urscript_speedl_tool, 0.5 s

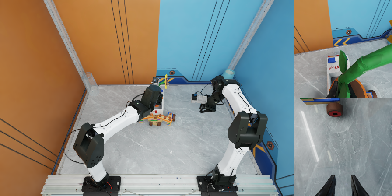R 335 713 511, -31 95 9, 25 -1 97, 27. L 46 603 560, 24 40 88, 96 0 -27, 12. Camera 871, -1 76 65, 100 1 0

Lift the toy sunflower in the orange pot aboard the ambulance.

speedl(in_tool([0.000, 0.000, 0.000, 0.00, 0.00, 0.00]), a=5) # right
rq_move(181) # right
speedl(in_tool([-0.029, -0.004, 0.012, 0.06, 0.06, -0.04]), a=5) # left
rq_move(255) # left
